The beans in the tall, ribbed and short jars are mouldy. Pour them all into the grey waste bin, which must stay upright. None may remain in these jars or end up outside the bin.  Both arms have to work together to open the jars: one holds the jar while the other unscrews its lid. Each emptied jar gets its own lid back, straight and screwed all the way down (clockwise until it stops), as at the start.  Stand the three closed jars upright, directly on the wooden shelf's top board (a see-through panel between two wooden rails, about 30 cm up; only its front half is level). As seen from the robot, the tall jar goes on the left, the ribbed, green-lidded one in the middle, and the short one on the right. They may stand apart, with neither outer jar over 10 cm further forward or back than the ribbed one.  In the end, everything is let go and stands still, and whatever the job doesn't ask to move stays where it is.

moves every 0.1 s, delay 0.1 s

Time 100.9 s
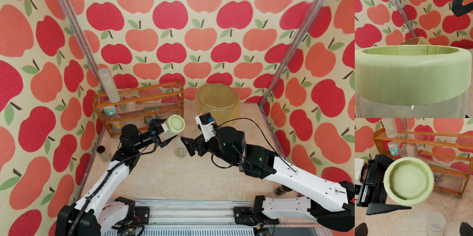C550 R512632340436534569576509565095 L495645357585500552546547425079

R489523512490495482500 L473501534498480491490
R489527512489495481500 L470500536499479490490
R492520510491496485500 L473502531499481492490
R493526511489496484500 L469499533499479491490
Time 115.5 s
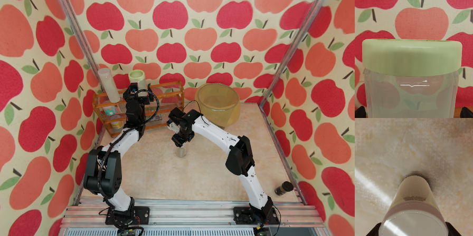C550 R504695367487598513570500572063 L452631412491477597600500510095

R502476498 L509496457498502504500
R503479498 L506504473496501504500
R503472494501501504490 L511510477495503507500
R505469490502502506490 L515515476493505510500
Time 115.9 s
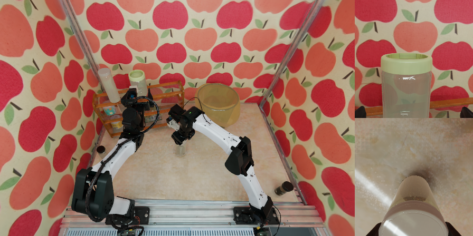C550 R504689367485598515570500572063 L455625398494474596600500506095

R505457487503503509490 L521517469492507513500
R504456489504502509490 L517510476494506511500
R503450489507503513490 L519510476495508512500
R503452487507504515490 L521517475494510514500
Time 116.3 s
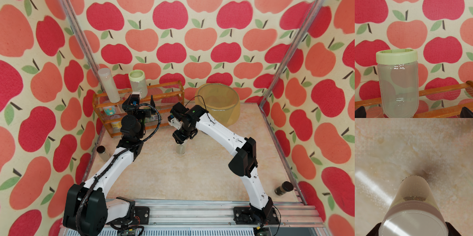C550 R505683365481597516571503570063 L459626388501476597600507501095

R502453486507505517490 L526524471493512516500
R499450487509505520490 L528522467494513517500
R498450488510505522490 L528522466495514518500
R498454488510504521490 L525523470495513517500
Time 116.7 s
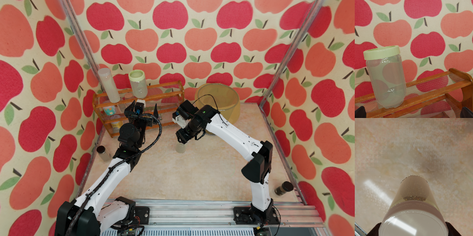C550 R508673359471593521574508566063 L465629377513479597598519490095

R498455487510504522490 L524527470495513518500
R498457486511503524490 L525529469495514518500
R498460486510503523490 L524530472495513517500
R498459484510502524490 L524530471496514517500
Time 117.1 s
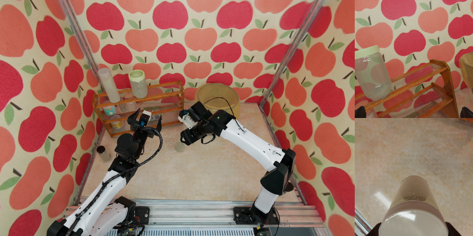C550 R511665354458586528576517563063 L472632365528482594593531478095

R498457483511502525490 L523532470497515518500
R499462484510502523490 L521533473497514517500
R501462481510501525490 L522533472498514517500
R503462481511501526490 L524535471498515518500
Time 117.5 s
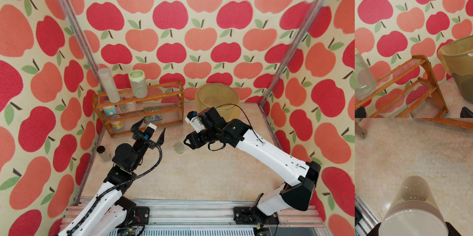C550 R514658347444575535574527562063 L478639354544486589583544466095

R503466481510500524490 L522533474498514516500
R498467490509500519490 L522535474499515517500
R492471498508499514490 L523535473500516517500
R491479502506499510490 L521534477500514515500
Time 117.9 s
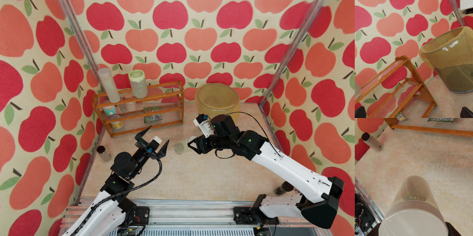C550 R517654342435565538571535562063 L483644345556489582573553457095

R493485501505499507490 L527534482501515515500
R494487500505499506490 L533532486502516515500
R495487500505499506490 L530526490502513513500
R495487500505499506490 L530517504502509509500
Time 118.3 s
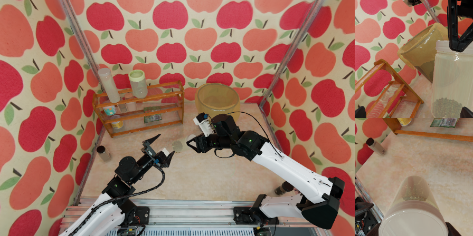C550 R516653342433563539570536562063 L491653339568497573558562448095

R496487501505499506490 L527507514503505505500
R496486501505499506490 L524501517503503502500
R496486500505499505490 L522494515504502500500
R496486500505499505490 L518485513506501498500
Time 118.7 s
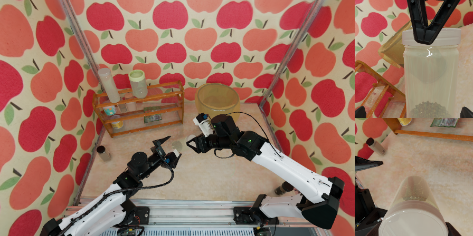C550 R515653342433563539570536562063 L499663343573507569549565442095

R496486500505499505490 L516480512507500496500
R496486501505499505490 L510481510506500497500
R496486501505499505490 L508485509505499497500
R496486501505499505490 L508486509505499498500
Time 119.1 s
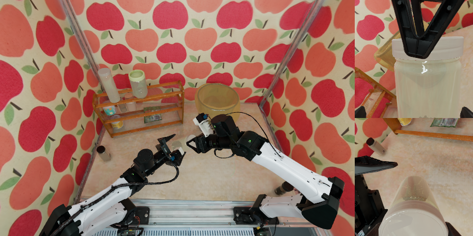C550 R515653342433563539570536562063 L504662345574505567548566442095

R496486500505499505490 L509489510504499498500
R496486500505499505490 L508490510504499498500
R497487500504499505490 L508489509504499498500
R498487500504499505490 L509490509504499498500
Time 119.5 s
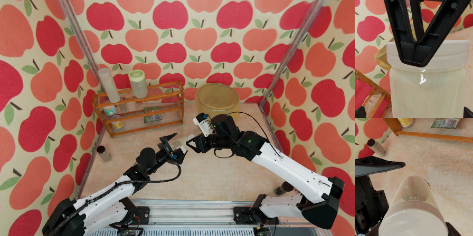C550 R515653342432562539569536562063 L506663347574504567549566443095

R498488500504499504490 L507489507503499499500
R498488500504499504490 L504489506503499499500
R498488500504500504490 L502488504503499499500
R499488500504500504490 L502490504503500499500
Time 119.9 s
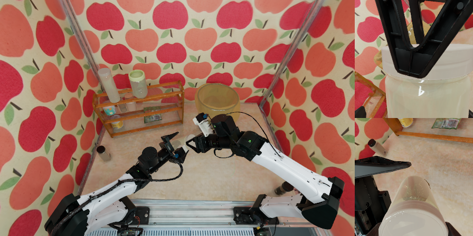C550 R515653342432562539569536563063 L508662348574504568549566443095

R498488500504500504490 L502491504
R499488500504500504490 L502491503
R499488500504500504490 L502492503
R499488500504500504490 L502492503
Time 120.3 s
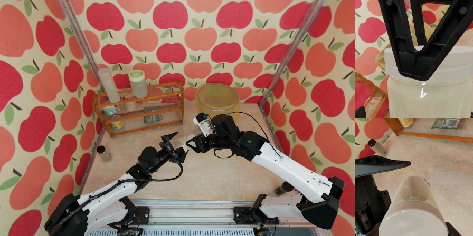C550 R515653342432562539569536563063 L508662348574503568549566443095

R499488500504500504490 L502492504
R499488500504500504490 L502492504
R499490500503500504490 L502492503
R499493500503500503490 L502492503
R499497501 L502492504
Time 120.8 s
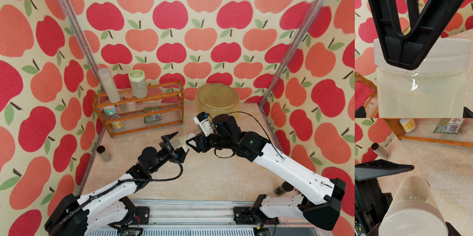C550 R515650342430559541568537564063 L508662348574503568549566443095

L502492504
L502492503
L502492503
L502492503
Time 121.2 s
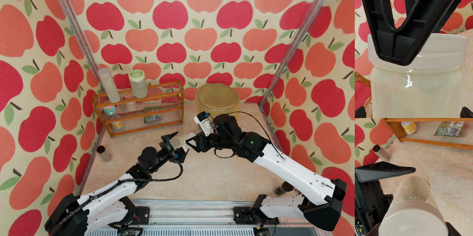C550 R514650342430558541567537564063 L508662348574503568549566443095

L502492503
L502492504
L502492503
L502494503
L502496503
L501496503
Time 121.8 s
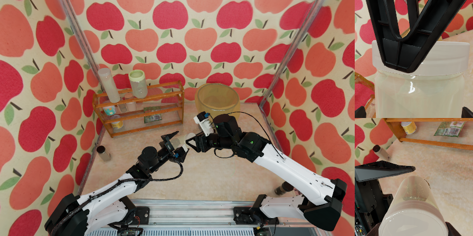C550 R514650342429558541567537564063 L508661349574502568550566444095

L501496503
L501496502
L502496502
L502496502501500500460
L501496503501500500460
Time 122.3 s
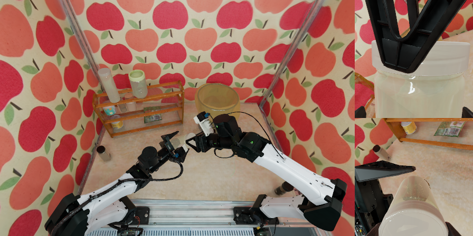C550 R514650342429558541567537564063 L508661349574502568550566444086

L501496503501500500469
R501502499 L501495503501499500483
R501502499 L501495502501500500484
R501502499 L501495502501499500484
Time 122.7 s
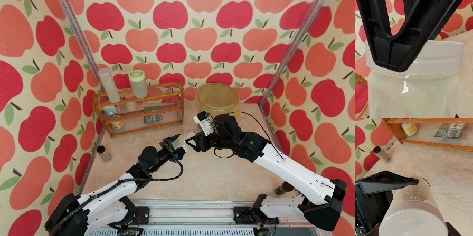C550 R514649343429557542567537564063 L508661348574502567549566444063

R501502499 L501495503
R501502499 L501495503
R501502499 L501495503
R501502499 L501495503
R501502499 L501495503
R501502499 L500495503
R501503499 L500496502
R500503499 L500497502
R500504499 L500497502
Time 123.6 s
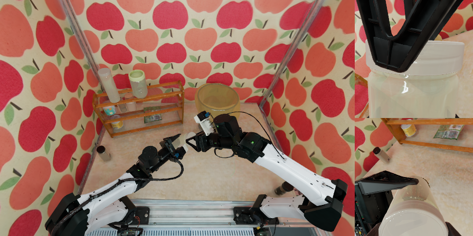C550 R514649343429557542568536564063 L508661349574503567549567444063

R500504499 L499497502
R500504499 L499497502
R500503499 L499497502
R500504499 L500497502
R500503499 L500497502
R500503499 L499497502
R500504499 L499497502
R500504498 L499497502
R500504499 L499497502
R500503499 L499497502
R500503498 L499497502
R500504498 L499497502
R500504498 L500498501
R500504498 L500498501
R499504498
R499504498 L499498501
R500502499504493497490 L499498500
R501499500510488496490 L500498499
R501500499515483494490 L500497499
R500500498518480493490 L499497500
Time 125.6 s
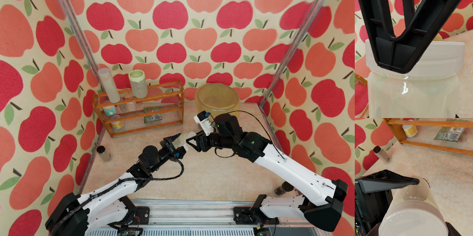C550 R515648343428556542565532569063 L508660349573502568549567444063

R500501497519478492490 L499498499
R499502497519478491490 L499497499
R499502497519477491490 L499497499
R499503498519477491490 L499497499501500498490
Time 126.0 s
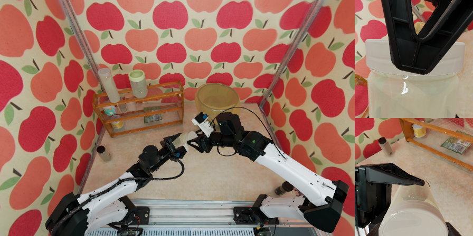C550 R515648343425554538553515584063 L509660349573502568549568445063

R499504498519477491490 L499497499
R499505498518477491490 L499497498
R499505498518477490490 L499496498
R499505498518477490490 L498495498
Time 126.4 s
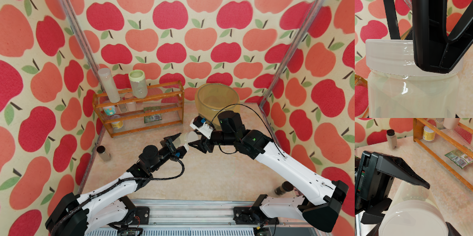C550 R515648342422553533535494593063 L509659349573503568549568445063

R499505498517478490490 L498494498501501497490
R500505497517478490490 L499494498501501497490
R500505497517478490490 L500493497502501497490
R500505497517477490490 L500492497502502497490
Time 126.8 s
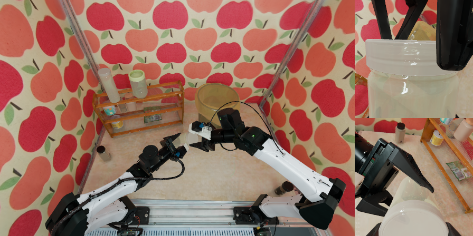C550 R515648343421555527515474595063 L508660349573503569549568445063

R500505497517477490490 L500492497502502496490
R501505497517477490490 L500491497502502496490
R501505497517477491490 L500491496502502496490
R501505498517478491490 L500490496503502496490
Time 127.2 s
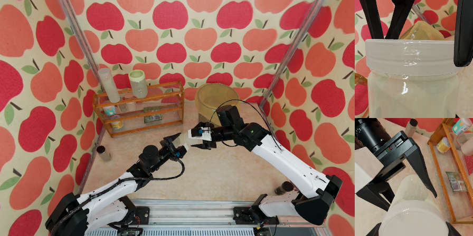C550 R515648342421557521493457590063 L508660349573503569549568445063

R502503497515479491490 L500490496503502496490
R504502497514481492490 L500490496503502496490
R507498495509485494490 L500490496502502496490
R511495494505490496490 L500492496502502497490
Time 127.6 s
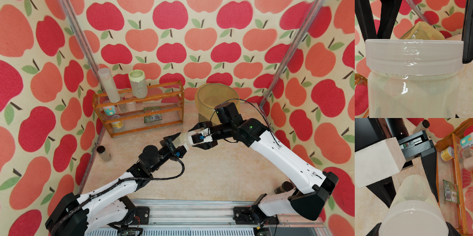C550 R515648342422560517473444578063 L508659349573502569550568446063

R515491493502493497490 L500492497502502497490
R518488492500495498490 L500493497502502497490
R523481489500496498490 L499493510505500498490
R528475486500497499490 L499493523507498499490
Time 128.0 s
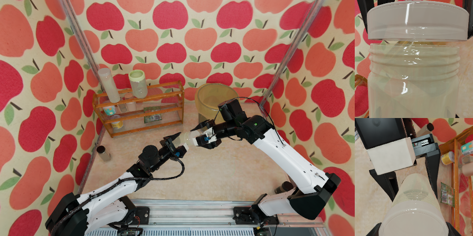C550 R519645341423562514467441574063 L508658350573500569550568447063

R526472483501496500490 L500494535509497503490
R523474479501496500490 L502494538509498506490
R520479477500495500490 L503489538511499508490
R514487482499496500490 L504491523508501506490
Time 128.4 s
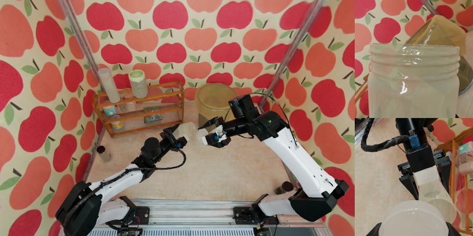C550 R526637337423562514464440571063 L507655364567496575552574457063

R512490480499497500490 L504487519506501510490
R509491476500496500490 L504484518504501514490
R509490472500496500490 L503481524503500517490
R507491478500497500490 L504486526500499519490
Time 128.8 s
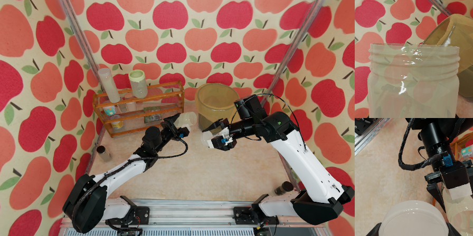C550 R529635332423563512462440571063 L508642373564492576548582468063

R503495486 L506495524497499521490
R501497494 L507499524495498522490
R500498497 L504510516494499517490
R500498498 L506512519494497515490
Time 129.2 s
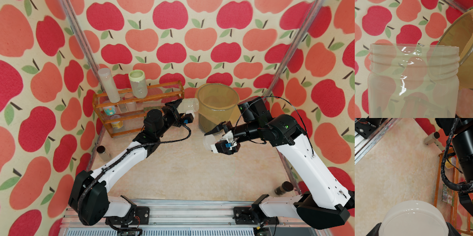C550 R530634328423563511461441571063 L509631380563496577539588474063

R500497499 L509513525495495514490
R500497499 L513504533497493513490
R500497499 L509506523497495511490
R500497499 L512507523498494509490
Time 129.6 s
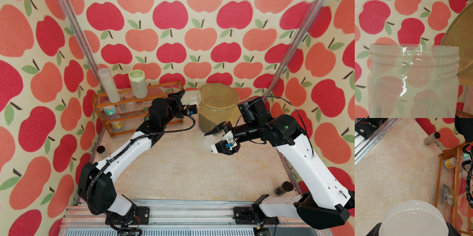C550 R530634328423563511461441571063 L511627388558500581532592477063

R500497499 L517507525499494508490
R500498499 L524505532501493508490
L518511524499495507490
L518512524500493507490
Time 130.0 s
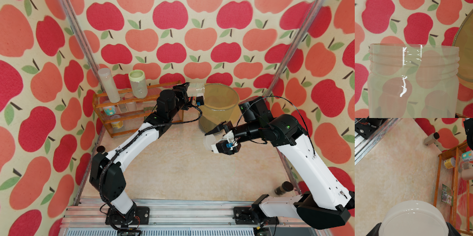C550 R530633328423563511461440570063 L517623397553499585529594483063

L521511526501492507490
L527507532503491508490
L521513523501493507490
L520516522501492511490
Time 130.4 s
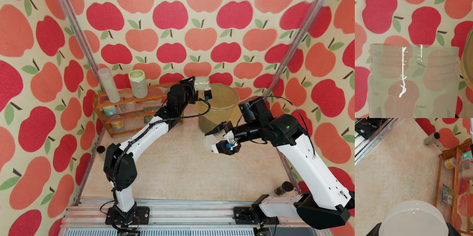C550 R530633328423563511461441570063 L524621407545496589526596492063

L519516521501491513490
L522513522502491514490
L522520519501491518490
L518526516499491522490
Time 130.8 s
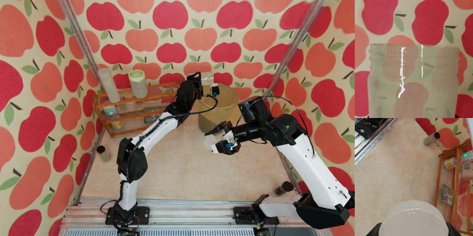C550 R530633328423563511461441570063 L529619412538493592519598499063

L514526513498493521490
L512527510497494524490
L511527508497495525490
L510527505496496522490
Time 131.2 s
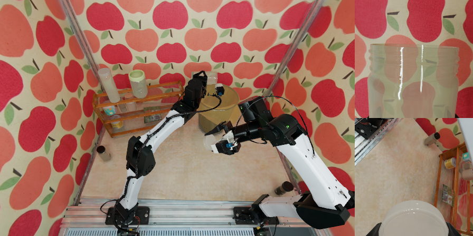C550 R530633328423563510461441570063 L533620416531496595503600504063

L510530503495497524490
L510531503495497528490
L510531503495497531490
L509532502494497533490
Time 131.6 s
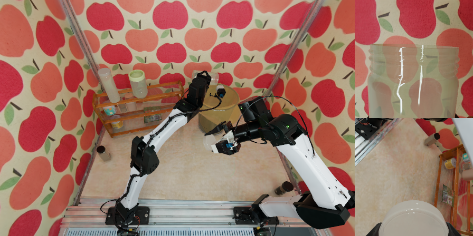C550 R530633328423563510461441570063 L534620417527500596483598505063

L509535500494498534490
L508536499493498535490
L507534500493499527490
L506531501493500519490
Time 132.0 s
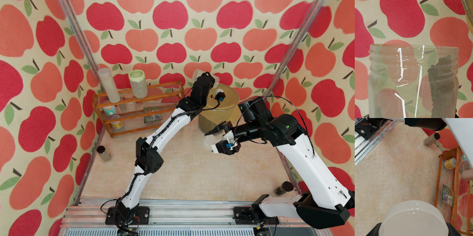C550 R530633328423563510461441570063 L535622417522507597456590504063

L505530501493501512490
L505528501494501508490
L506526501495502506490
L506525501495502506490
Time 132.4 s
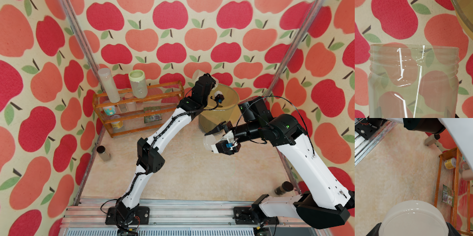C550 R530633328423563510461441570063 L535624417521510597450587502063

L506522501495502505490
L505515500496502503490
L505515500496502503490
L505515500496502503490
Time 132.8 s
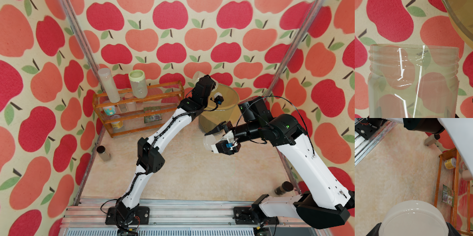C550 R530633328423563510461441570063 L535625417521511597449586501063

L505516500496502503490
L505516500496502503490
L505516500496501503490
L505517500496501503490
L505516500496502503490
L505516500496502503490
L505517500496502503490
L505517500496502503490
L506517500496502503490
L505517500496502503490
L505516500496502503490
L506517500496502503490
L505517500496502503490
L505517500496502503490
L506517500496502503490
L505516500496502498490
L505515501496503494490
L505514501495504486490
L504509500496505479490
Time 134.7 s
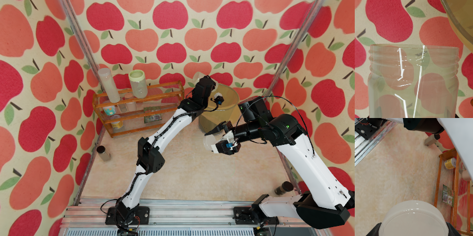C550 R530633328423563510461441570063 L535628417520511597450587500063

L502500497497506473490
L498492496498506470490
L494485495499506467490
L493484493499507467490
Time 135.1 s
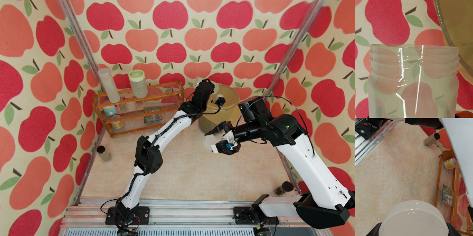C550 R530633328423563510461441570063 L537632418525511596468595498063

L491486490497508467490
L490488487496510468490
L483490479494512469490
L477491472492515471490
